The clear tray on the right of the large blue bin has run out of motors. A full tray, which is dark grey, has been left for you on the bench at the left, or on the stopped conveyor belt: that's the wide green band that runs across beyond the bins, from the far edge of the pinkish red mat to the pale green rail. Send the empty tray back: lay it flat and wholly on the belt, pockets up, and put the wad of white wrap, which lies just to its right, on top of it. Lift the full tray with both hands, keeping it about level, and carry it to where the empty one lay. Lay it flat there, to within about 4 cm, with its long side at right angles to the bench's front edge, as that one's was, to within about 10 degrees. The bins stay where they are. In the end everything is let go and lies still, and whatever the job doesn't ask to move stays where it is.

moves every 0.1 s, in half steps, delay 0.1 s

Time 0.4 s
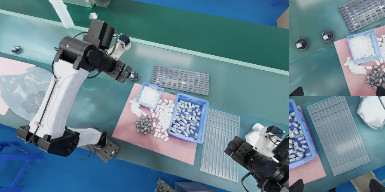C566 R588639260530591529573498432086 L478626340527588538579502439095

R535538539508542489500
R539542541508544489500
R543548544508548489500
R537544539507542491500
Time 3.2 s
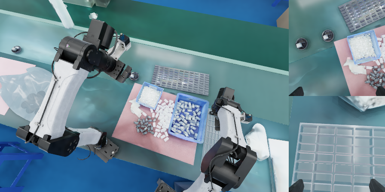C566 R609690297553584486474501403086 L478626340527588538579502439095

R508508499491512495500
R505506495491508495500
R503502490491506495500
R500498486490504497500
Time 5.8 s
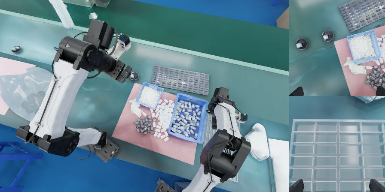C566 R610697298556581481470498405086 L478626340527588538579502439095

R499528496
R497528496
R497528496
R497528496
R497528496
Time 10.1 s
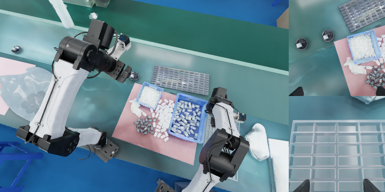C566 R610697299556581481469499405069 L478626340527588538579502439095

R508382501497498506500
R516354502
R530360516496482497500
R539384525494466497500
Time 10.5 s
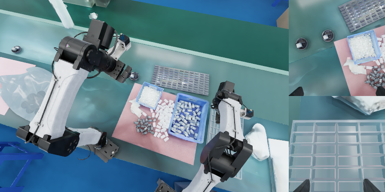C566 R613681304555582485472502404069 L478626340527588538579502439095

R539420523490452497500
R535440525493444495500
R532446530497440494500
R532438536503438490500
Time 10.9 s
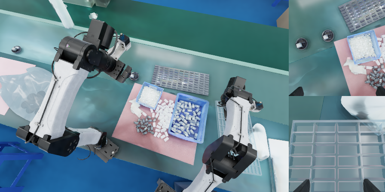C566 R617684305552585491496492400069 L478626340527588538579502439095

R534416545512438485500
R538398549516438482500
R538390551521438481500
R538390551521438481500
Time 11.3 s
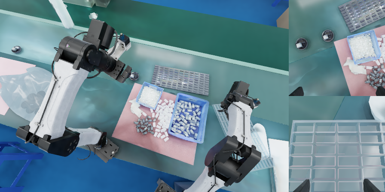C566 R621686309550586506524493403069 L478626340527588538579502439095

R536396551521438481500
R534398551521438481500
R531398555523438481500
R529396556523438479500
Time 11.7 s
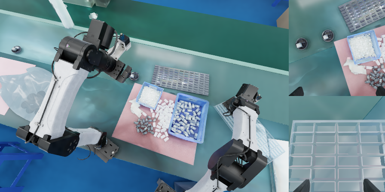C566 R624687313545587520547495412069 L478626340527588538579502439095

R528394562525438479500
R526398564525438479500
R525404568525438477500
R526410576527438477500
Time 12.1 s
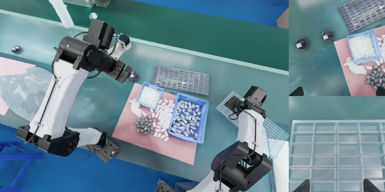C566 R626684319536585538572501430069 L478626340527588538579502439095

R525426586529438476500
R520440591529440478500
R516452597529440478500
R514452607533440476500
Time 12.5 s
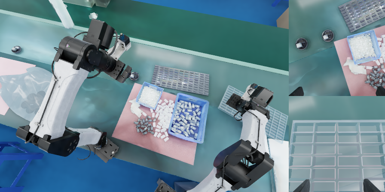C566 R628688328526582552588503452069 L478626340527588538579502439095

R515460603531452476500
R512470594529464480500
R509476582524474483500
R511462568520482483500
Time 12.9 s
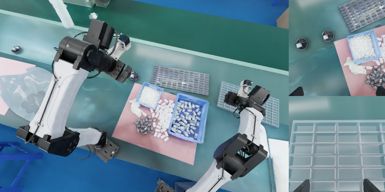C566 R630697337520578559594502465069 L478626340527588538579502439095

R509454558520488486500
R502458549517490490500
R496464544515490492500
R495466540515490492500
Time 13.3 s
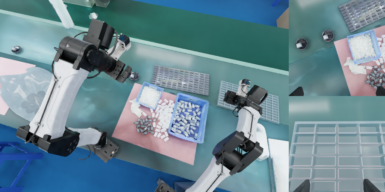C566 R632697340521576561594501467069 L478626340527588538579502439095

R493474535513492494500
R492480533511492493500
R492486531509492495500
R492488529507492495500
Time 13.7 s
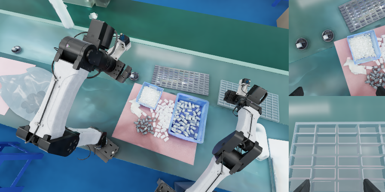C566 R632698342521575563595501467069 L478626340527588538579502439095

R490494527507494495500
R491500525505494495500
R491500523503494494500
R489500523503494494500
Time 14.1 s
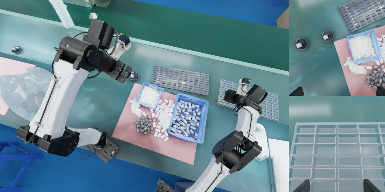C566 R633698342520574564595502468070 L478626340527588538579502439095

R489498521503494496500
R489500519503496496500
R489500521503496496500
R489500519503496496500
R489500519503496496500
R489500519503496496500
R489500519503496496500
R489500519503496496500
R489500519503496496500
R489500519503496496500
R489500519503496496500
R491496525505496495500
R492492529509496493500
R494494533509496493500
R495498538511496493500
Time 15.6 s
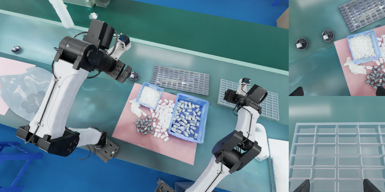C566 R633697343520573565595502468069 L478626340527588538579502439095

R495498536509496493500
R492498531509496493500
R490498527507496495500
R489498523505498495500
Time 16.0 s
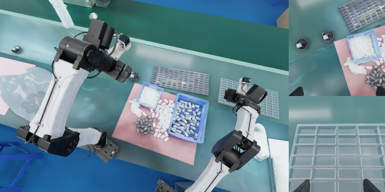C566 R633697345521571567595502469069 L478626340527588538579502439095

R489498521
R489498521
R489500519
R488500517
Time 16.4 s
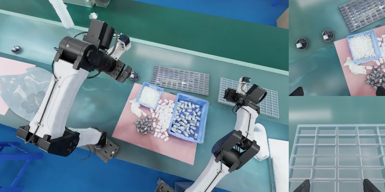C566 R634697346521570568595502469069 L478626340527588538579502439095

R488500513
R489500509
R491500505
R494502499
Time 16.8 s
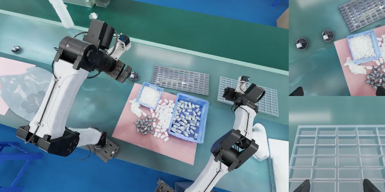C566 R633697348522569569595500469069 L478626340527588538579502439095

R494502497
R494502497
R494502497
R494502497
R494502497
R496502497
R496502497
R496502497
R496502497
R496502497496498501514
R496502497498498502512
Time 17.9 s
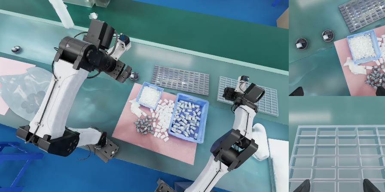C566 R632697348523569568595499470077 L478626340527588538579502439095

R498502498498498502508
R503502494
R505502493
R507502495
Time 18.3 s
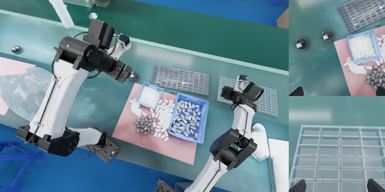C566 R632697349522570568596498471081 L478626340527588538579502439095

R507500495
R507500495
R507500495
R507500495
R504500497
R504500497
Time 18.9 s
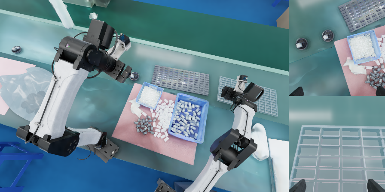C566 R631697348521570569596499471081 L478626340527588538579502439095

R502500498
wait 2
R502474498
R502448500
R507414475
R516382452
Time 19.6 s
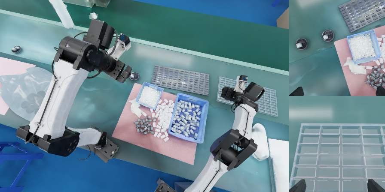C566 R630697347519573566596502471081 L478626340527588538579502439095

R525372433507502495500
R535360420507506491500
R539368451514506486500
R539360463519504480500
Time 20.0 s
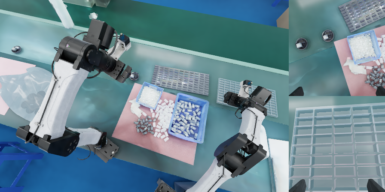C566 R632694331515580559594506467081 L478626340527588538579502439095

R537364465521502479500
R537370448519502480500
R544368441519502478500
R549370462521504477500
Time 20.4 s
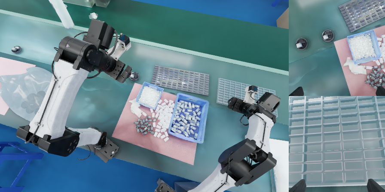C566 R633691321514581556594508466081 L478626340527588538579502439095

R550376460519504476500
R544384457517502476500
R540390443515502478500
R543390437515504478500
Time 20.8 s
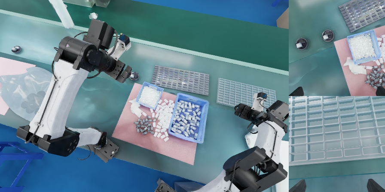C566 R636689310514583554592508463081 L478626340527588538579502439095

R554388430515506476500
R554390430515506476500
R551394432513504476500
R547398432511504475500
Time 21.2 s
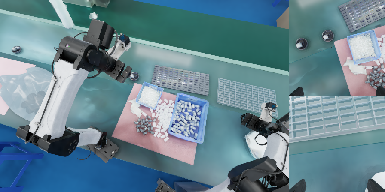C566 R641687296516584552590509458081 L478626340527588538579502439095

R545400437511502475500
R538402459511500475500
R536404468512500473500
R533406476512500473500
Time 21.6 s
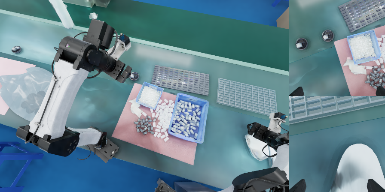C566 R644687286517585550589508455081 L478626340527588538579502439095

R533406476512500473500
R535404478514500474500
R537406481514500474500
R532408486514500474500
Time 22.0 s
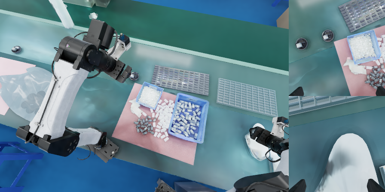C566 R645686281517586549589509455081 L478626340527588538579502439095

R531408492514500474500
R529408494512500473500
R531406494512500473500
R533406492512500473500
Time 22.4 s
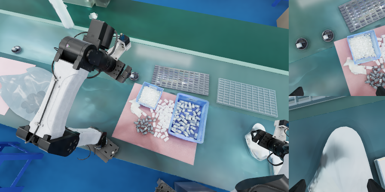C566 R646687278516586548588509454081 L478626340527588538579502439095

R533406498514500472500
R532404504514500472500
R531404510514498470500
R529404512514498472500
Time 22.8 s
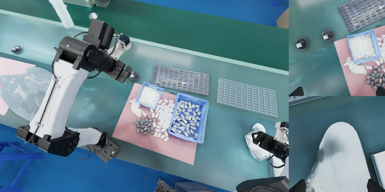C566 R646687276516587547588509454081 L478626340527588538579502439095

R529406512514498472500
R531406512514500472500
R529410512514500472500
R527428510511500477500
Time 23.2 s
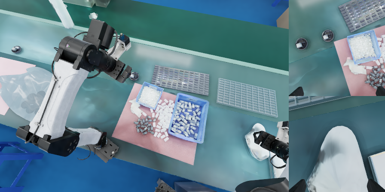C566 R648678277522583551589504455081 L478626340527588538579502439095

R519456507508500485500
R512488502503500494500
R506502501
R502504500
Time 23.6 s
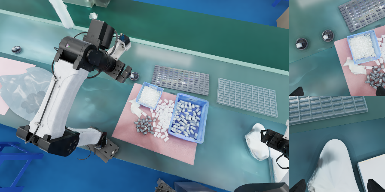C566 R650674278526581553589501455081 L478626340527588538579502439095

R502504500
R502506500
R502506500
R500508500
R500510500
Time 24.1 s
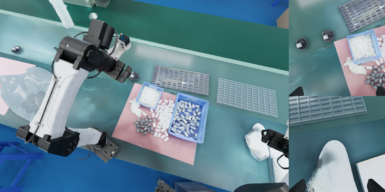C566 R650673278527580553589500455081 L478626340527588538579502439095

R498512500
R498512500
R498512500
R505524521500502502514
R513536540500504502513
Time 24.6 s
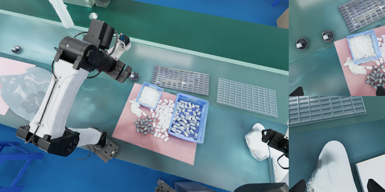C566 R650674278527580553589500455086 L478626340527588538579502439095

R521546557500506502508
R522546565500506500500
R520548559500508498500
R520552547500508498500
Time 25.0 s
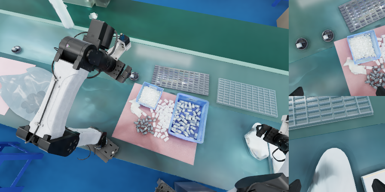C566 R653683287525581553589502455093 L478626340527588538579502439095

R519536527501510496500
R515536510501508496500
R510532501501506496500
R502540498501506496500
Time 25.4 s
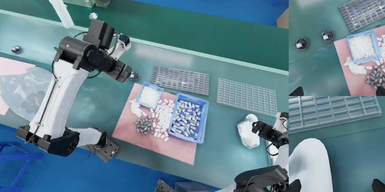C566 R655688290527580553588501453093 L478626340527588538579502439095

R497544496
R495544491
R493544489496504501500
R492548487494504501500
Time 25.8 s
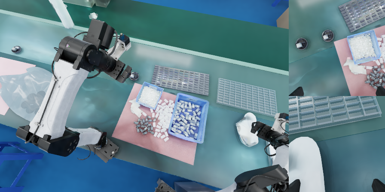C566 R655690290528578555588502453094 L478626340527588538579502439095

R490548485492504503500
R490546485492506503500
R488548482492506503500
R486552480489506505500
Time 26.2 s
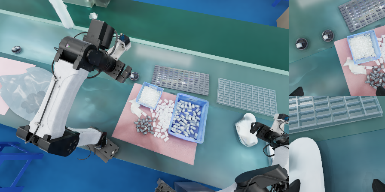C566 R655692290528577557589502453094 L478626340527588538579502439095

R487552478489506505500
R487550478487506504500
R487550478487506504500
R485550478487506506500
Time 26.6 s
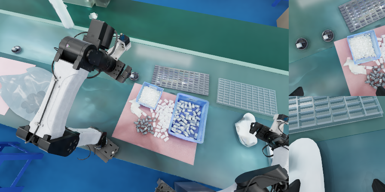C566 R655692290529577558589502454094 L478626340527588538579502439095

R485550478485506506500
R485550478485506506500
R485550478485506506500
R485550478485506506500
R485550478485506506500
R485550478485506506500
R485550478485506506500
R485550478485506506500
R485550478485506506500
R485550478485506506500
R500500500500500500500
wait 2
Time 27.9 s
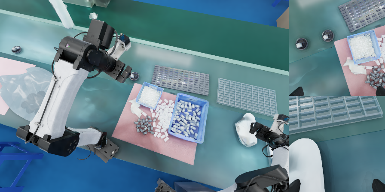C566 R655692290529576558589502454094 L478626340527588538579502439095

R498504500
R498504500
R498480500
R500456502
R487448521496506501500
R477446537496508501500
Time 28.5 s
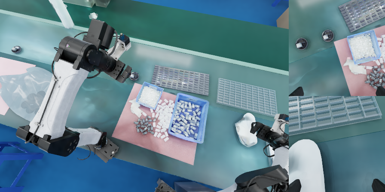C566 R655688291529577557588501453094 L478626340527588538579502439095

R466454546496510501500
R464464544496514501500
R476466531496518501500
R489464521496522499500
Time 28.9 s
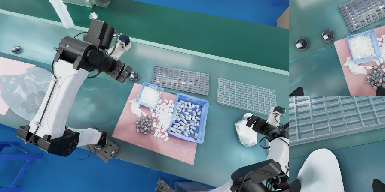C566 R649689299528580553587502451094 L478626340527588538579502439095

R494464515498520498500
R498464512499518496500
R496468512501516496500
R496468514501514496500
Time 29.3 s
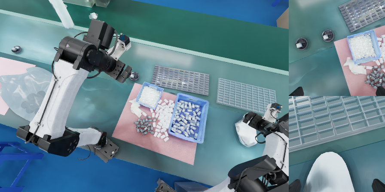C566 R648689301530582549584501446094 L478626340527588538579502439095

R496468516501514496500
R496468514500512498500
R499468510503510496500
R501472504503508496500
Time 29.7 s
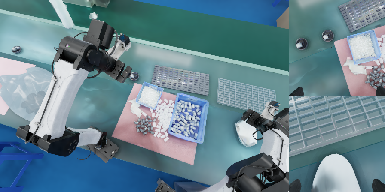C566 R646688303532582546582500443094 L478626340527588538579502439095

R504476501502508498500
R504476501503506496500
R502476500503504496500
R502476502
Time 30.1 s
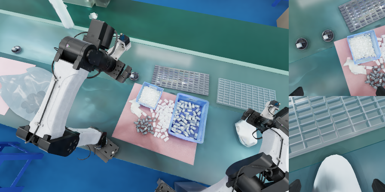C566 R647688303533583546581500442094 L478626340527588538579502439095

R502476502
R502476502
R502476502
R502478502
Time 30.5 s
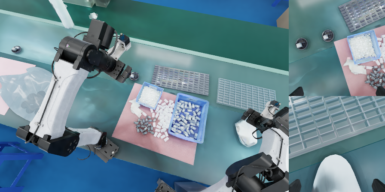C566 R647687303534582545581499441094 L478626340527588538579502439095

R502482502
R500490502
hold
hold
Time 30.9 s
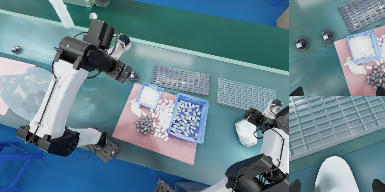C566 R647685303535581546581499441094 L478626340527588538579502439095

hold
R500504500
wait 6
R500522500
R500540498
R496556497
R495566495
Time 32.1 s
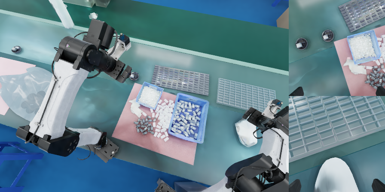C566 R647687303536581547581499441094 L478626340527588538579502439095

R497560496
R498554498
R497554496
R495558493
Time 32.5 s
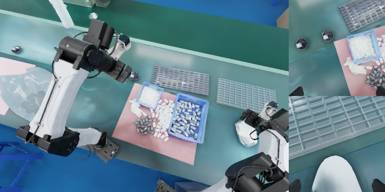C566 R647691303537580548581498441094 L478626340527588538579502439095

R493560491495500505500
R493554491495500505500
R493554491495500505500
R491558489495500507500
